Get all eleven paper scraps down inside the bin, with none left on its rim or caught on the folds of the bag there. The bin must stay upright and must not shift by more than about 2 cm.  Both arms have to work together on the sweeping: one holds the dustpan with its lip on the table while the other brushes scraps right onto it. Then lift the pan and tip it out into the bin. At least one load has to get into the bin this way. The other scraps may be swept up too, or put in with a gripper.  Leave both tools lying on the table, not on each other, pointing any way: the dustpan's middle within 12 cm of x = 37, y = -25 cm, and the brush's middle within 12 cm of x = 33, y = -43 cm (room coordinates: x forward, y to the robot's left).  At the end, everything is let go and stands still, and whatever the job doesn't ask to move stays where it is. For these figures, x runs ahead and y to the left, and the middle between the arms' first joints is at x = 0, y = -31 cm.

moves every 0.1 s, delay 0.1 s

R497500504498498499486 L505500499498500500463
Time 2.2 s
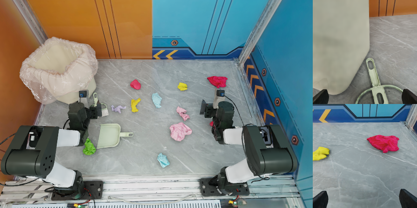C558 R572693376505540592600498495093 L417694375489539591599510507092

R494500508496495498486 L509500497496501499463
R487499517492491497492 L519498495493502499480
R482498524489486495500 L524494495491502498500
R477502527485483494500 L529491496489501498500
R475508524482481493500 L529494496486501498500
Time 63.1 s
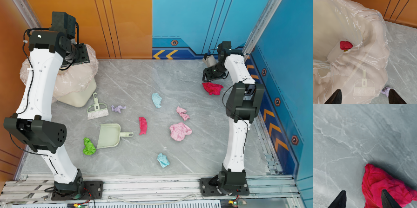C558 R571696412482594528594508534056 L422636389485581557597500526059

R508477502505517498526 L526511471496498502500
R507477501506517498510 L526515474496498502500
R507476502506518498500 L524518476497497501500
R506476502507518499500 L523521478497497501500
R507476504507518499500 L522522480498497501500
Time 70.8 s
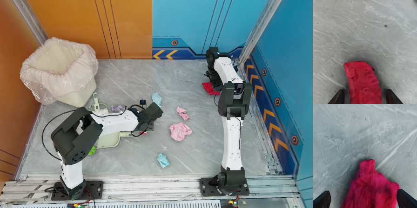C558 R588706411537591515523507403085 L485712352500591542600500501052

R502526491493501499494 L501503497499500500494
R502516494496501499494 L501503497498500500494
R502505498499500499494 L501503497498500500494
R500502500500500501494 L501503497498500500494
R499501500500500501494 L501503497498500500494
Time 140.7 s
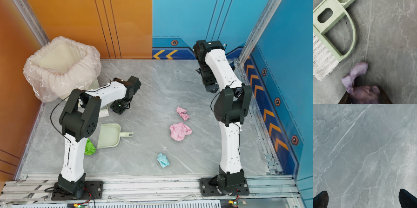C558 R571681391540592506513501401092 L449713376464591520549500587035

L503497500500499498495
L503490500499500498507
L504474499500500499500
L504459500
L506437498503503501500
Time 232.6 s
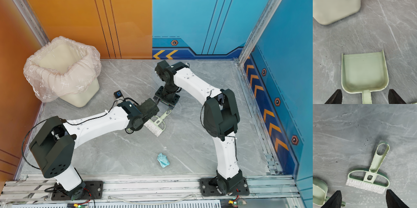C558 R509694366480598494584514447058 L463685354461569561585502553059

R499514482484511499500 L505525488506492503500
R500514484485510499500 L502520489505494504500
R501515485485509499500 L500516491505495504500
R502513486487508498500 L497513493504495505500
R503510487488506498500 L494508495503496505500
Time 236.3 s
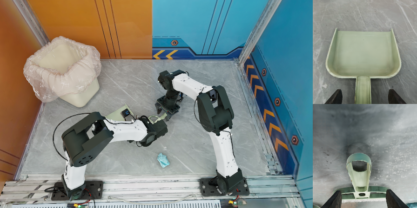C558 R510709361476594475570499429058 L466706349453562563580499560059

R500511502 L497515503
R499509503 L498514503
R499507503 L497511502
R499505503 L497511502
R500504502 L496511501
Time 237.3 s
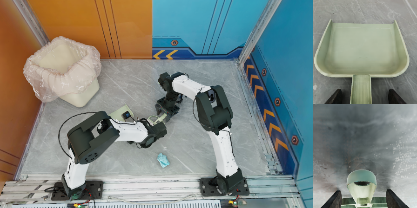C558 R510712361475594476570500429058 L467712350454562563580499560059

R500503501501499499460 L496505501499501500460
R501503501501499499460 L497505501499500499460
R500503502502499499481 L501504500499500497480
R500503502502499499483 L501505499499500497482
R500503501501500499483 L501505498498500497482
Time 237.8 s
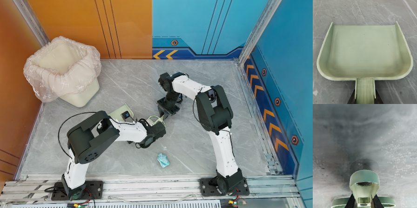C558 R510712361474593475570500429018 L465712351453560564581500559019

R501503501501500499483 L501505497498499497482
R501503501 L501505497497499497490
R501503501 L501505497497499497490
R501503501 L501505497497499497490
R501503501 L501504497497499497490
R501503501 L501504497497499497490
R501503501 L501504497498499497490
R501503501 L501504497498499497490
R500503500 L501504497498499498490
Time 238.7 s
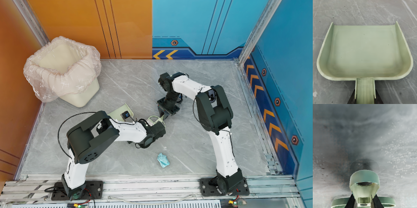C558 R510712361474593475570500429018 L465712351453560565581500559019

R500503500 L501504498
R501503501 L501504498
R501503501 L501504498
R501503501 L501504498
R501492501 L501493497
R501482501 L501483497
R502465498504496500490 L501467495497504499490
R503447496508493502490 L502453493498509500490
R505442490512488505490 L502451492499516501490
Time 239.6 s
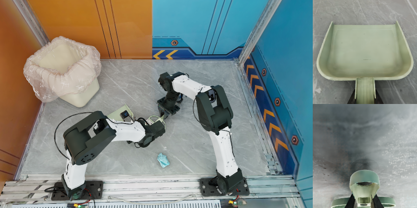C558 R510711361476594476571500430018 L466710349456565562581499559019

R506439486516484508490 L499456490500522505490
R508450482518482508490 L498469488500525507490
R507462483519480509490 L503476490501527507490
R505469486520480509490 L507478492503528506490
R503470488521479510490 L509478494504528504490
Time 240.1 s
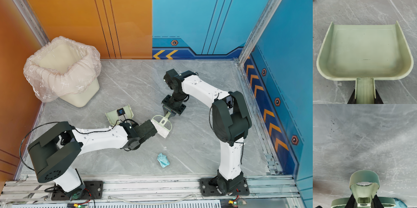C558 R515698355472595486582516445018 L464700343473570566592500538019

R501469491523479511490 L509478495505527503490
R501469491523479511490 L510478496505527503490
R500470491524479511490 L510479496505527503490
R500471491524479512490 L510480495505527502490
R500472490523479512490 L509481495506527502490
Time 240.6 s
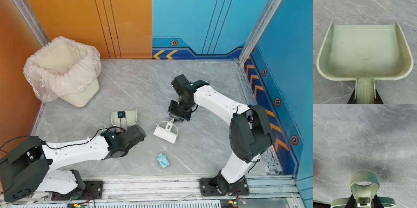C558 R519693347466594498590532472018 L464698338495573569600502506019

R499471490523478513490 L509481495506526501490
R498471490523478513490 L508481496506526501490
R498471490524479513490 L508481496506525500490
R498471490524479513490 L508482496506526500490
R498471490524479514490 L508483495506526500490
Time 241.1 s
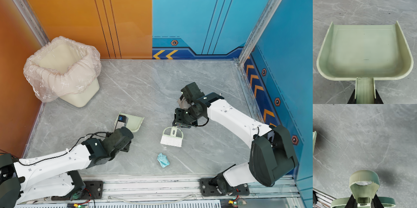C558 R521689341457590508590543500018 L465697333515574565597501477019

R498471490524479514490 L509484495507526500490
R498471488524479514490 L509484494507526499490
R497471487524478513490 L509484493507527499490
R496471487524478513490 L509483493507527499490
R496472486524478513490 L508485492507527499490
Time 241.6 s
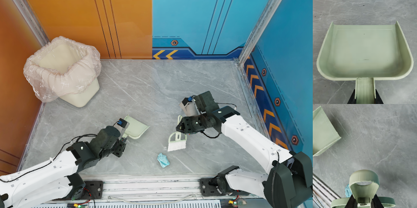C558 R524684333443580517580550534018 L465696327537575555584498446019

R496474484524478514490 L507488490506527500490
R496474483525478514490 L506490488506527500490
R496474483525478514490 L506489487506528500490
R495474482526478513490 L506490487507529499490
R495475481526478513490 L506491487507529499490
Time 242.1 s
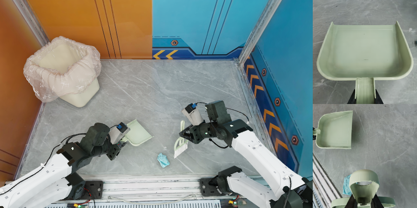C558 R527681326431569520564546562018 L465695322553574541564496424019

R495477480525477513490 L506492486507529499490
R495478480525477513490 L506492485506530499490
R495481478525477513490 L506493486506530499490
R495483475525477513490 L506493487506530499490
R495485473525478513490 L507492490508530498490
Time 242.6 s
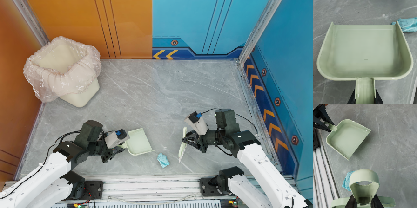C558 R528680320420556520543532584018 L464697316564573522538494408019

R495487473523478513490 L507491493509529497490
R495487479518483511490 L507489497509522497490
R495489481515485510490 L507490500509520497490
R495491483513487509490 L506491502509517497490
R496492484512488509490 L505494504507515498490
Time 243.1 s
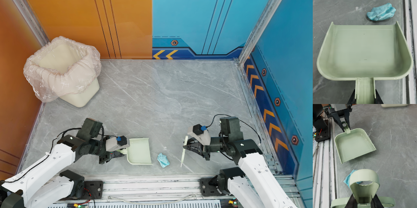C558 R528680313412545515524514596018 L465699311568573503512493401019

R496492485510489509490 L505494504507514498490
R496491487509491508490 L505492506507512498490
R496491487508492508490 L505493507507511498490
R497492488507492508490 L504496507507511499490
R497492489507493508490 L504497507506511499490
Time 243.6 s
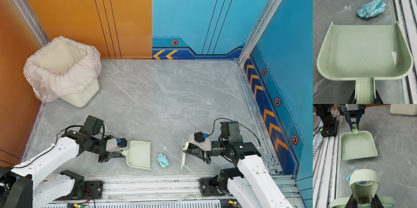C558 R528682310410541512515505599018 L465701311569572496501494400019

R497491491505494507490 L504495508506508499490
R496489492503495507490 L505492508506506499490
R497487494502497506490 L505491508506504498490
R497487495500498506490 L505491508505503498490
R497488495500498506490 L505491507505503499490
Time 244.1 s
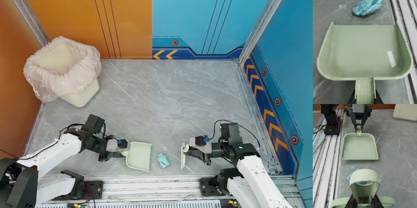C558 R528683308408539510511499599018 L465703311568573492493496400019

R497488495499498506490 L504491507504502499490
R497489496499498505490 L503493506503502499490
R498492497499499503490 L502496503
R499494499
R500495500
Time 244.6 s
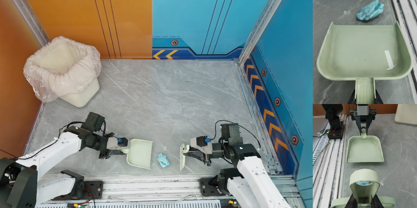C558 R527681307407535508509500600018 L466700313569572494492500400019

R500497501
R500498502
R500499502
hold
hold
hold
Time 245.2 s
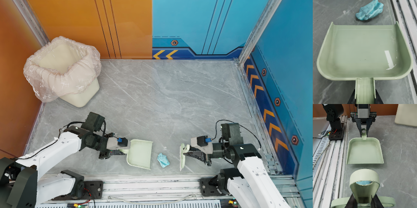C558 R527680307406534508509501600018 L466700313569572494491500400019

hold
hold
R499502502 L501506501500500501490
R497503504 L502511503501500502490
R496512505 L501516503
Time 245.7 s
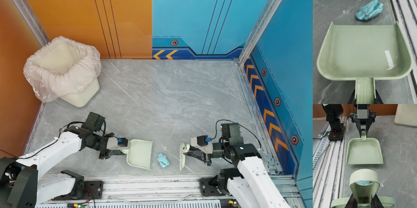C558 R527680307406534508509501600018 L466701313569572493491499400019

R495521505 L500518503
R497528504 L498519502
R499528504 L498518500
R497519505 L498515501
R493513504502501498490 L498514501
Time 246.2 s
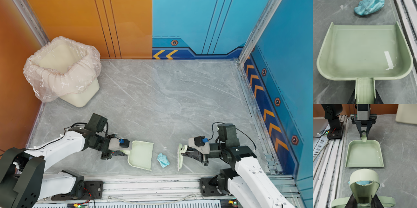C558 R525685308406533507509502600018 L467705314569572492490499401019

R487508503 L497511500
R483506505502502498490 L497509499
R478505508501504499490 L497508498
R476504512501506499490 L496508498
R473503515502507499490 L496508497499498503490
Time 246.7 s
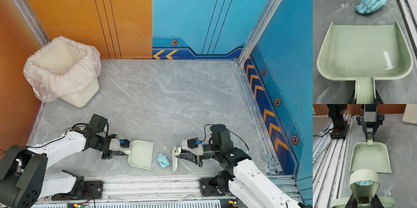C558 R518687306406534502503502600018 L467707314569572493490501401019

R471502517502508500490 L496508497499498503490
R467500518504508501490 L496507498499498503490
R464498519505509502490 L497505500
R460494520506509502490 L497504500
R458492521505510502490 L497504500
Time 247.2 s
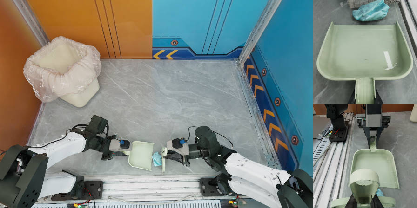C558 R505689306407535499501504600018 L467707314569572494491500400019

R465492521504510502490 L497504500
R469493520504510502490 L496503500
R471493518504509502490 L496503500
R479493515504508502490 L497502499
R488494514504507502490
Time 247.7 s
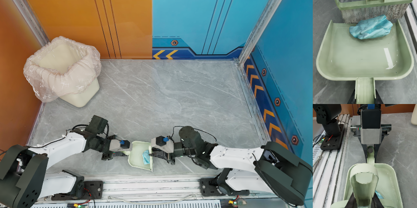C558 R492689309407537501503504600018 L466708314568573494491500400019

R496493512505507503490
R497493511505506503490
R502490510505506503490
R508486510505505503490
R518480508505505502490
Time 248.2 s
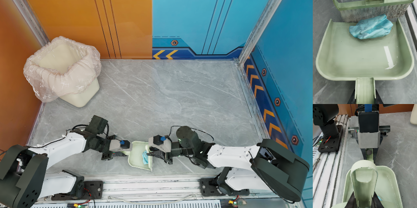C558 R490688310407537503505505600018 L466708314568573494491500400019

R526479503504503501490
R525486499
R523497495
R520504493499498496490
R519503493499498496490
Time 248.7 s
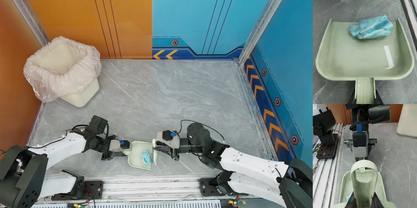C558 R497679312406532510511501599018 L466708314568573494492500400019

R516501493500498498490
R513501494500498498490
R509503496
R509502496
R509499497
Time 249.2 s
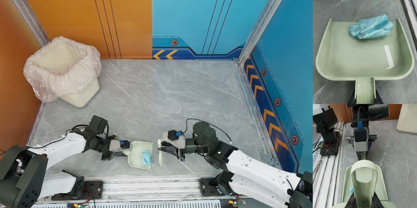C558 R502678311406534509510503599018 L466708314568573494492500400019

R510496497502498499490
R509495497503498500490
R506496498503498500490
R503496498503498500490
R501497499503498500490
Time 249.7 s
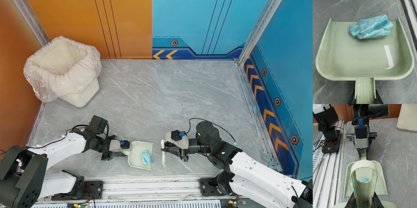C558 R505677310407535508510503599018 L466708314568573494492500400019

R500496500503499500490
R500495501503499501490
R500495501503499501490
R500496501503499501490
R500497500
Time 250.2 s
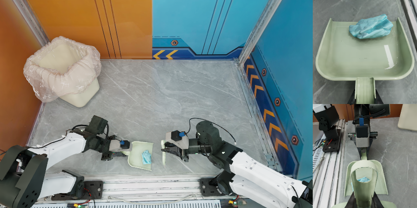C558 R505677310407536508509503600018 L466708314568574494492500400019

R500497500
hold
hold
hold
hold
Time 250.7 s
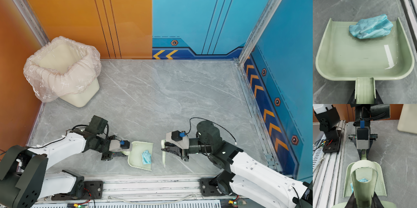C558 R505676310407535508509501600018 L466708314568574494492500400019

hold
R501502503500500498490 L501495501
R501503505500499495490 L501490501
R501504509501498491490 L500484503500499495490
R501506510501497488490 L500479508501497491490
R503511511501497485490 L498469516502493486490
R505515511501497484490 L498460521503492481490
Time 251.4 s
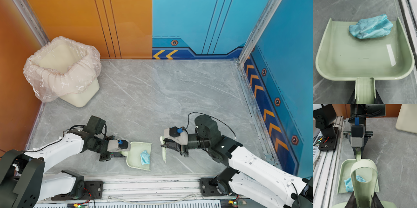C558 R505675314409541508508498600018 L464707313568573495496497400019

R507515510501497484490 L496453525504491480490
R508516511501497483490 L496450527504491480490
R508516508501498485490 L497455522503493483490
R508516507501498485490 L496455521504494485490
R509517507500498485490 L494454521504493487490
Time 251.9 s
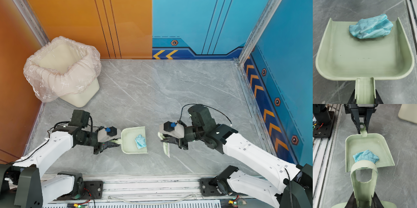C558 R505676319416554505503495600018 L459694322578562509513498401019

R508515508500498486490 L492454522504493489490
R509515509500499486490 L491453523504492490490
R509515508500498485490 L490453523503492491490
R509515508500498485490 L490456521503492491490
R509515509500498485490 L489454522503492492490
